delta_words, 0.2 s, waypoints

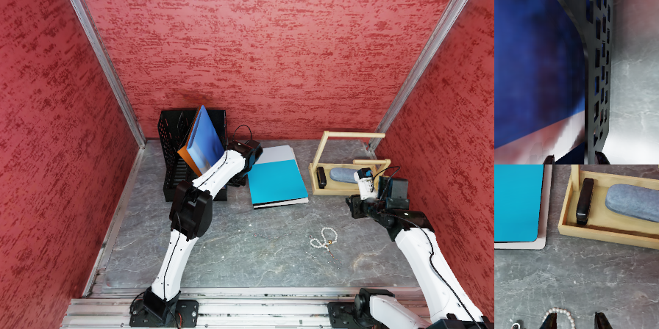R 366 699 417, -12 73 67, 99 1 16, 27. L -72 788 547, -38 89 24, 92 39 3, 27. Camera 895, 1 78 63, 100 -2 0

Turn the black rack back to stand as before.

R right 0 tipaway 0 close 1 L right 1 down 11 near 2 tipnear 2 ccw 1 tipright 2 open 1
